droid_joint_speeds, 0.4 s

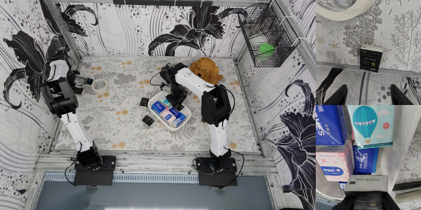R joints 34 119 102 -84 2 -10, 297 -113 107, -13 -13 -98, 69 -73 0, 38. L joints 22 124 105 -59 -4 114, 430 490 93, 18 16 -97, -98 5 -17, 63. Camera -191 -4 940, 50 0 -86, 1 -100 1

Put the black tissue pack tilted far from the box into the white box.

[0.00, 0.00, 0.00, 0.00, 0.00, 0.00, 0.66, 0.00, -0.02, -0.05, 0.03, 0.00, 0.00, 0.30]
